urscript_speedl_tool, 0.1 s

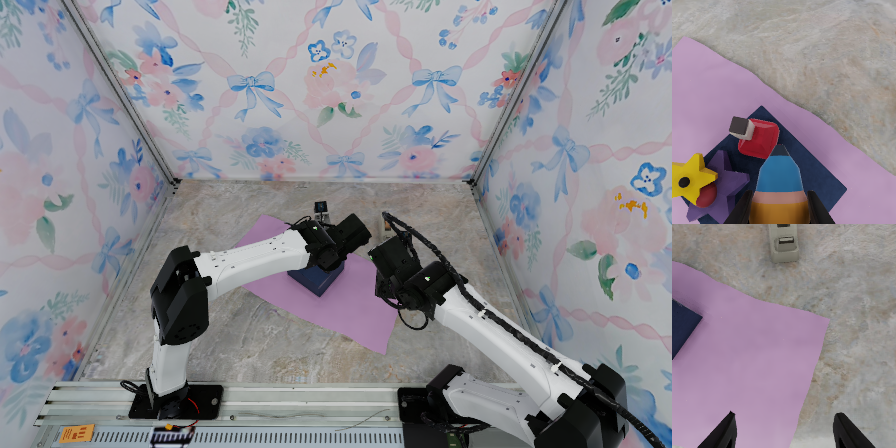R 148 656 354, 6 82 56, 99 -1 -10, 58. L -33 669 466, -11 73 68, 99 1 15, 33. Camera 822, 0 78 62, 100 -1 0

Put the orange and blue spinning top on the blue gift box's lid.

speedl(in_tool([0.000, 0.000, 0.000, 0.00, 0.00, 0.00]), a=5) # right
rq_move(91) # right
speedl(in_tool([-0.062, -0.013, 0.074, -0.05, -0.01, 0.10]), a=5) # left
rq_move(177) # left
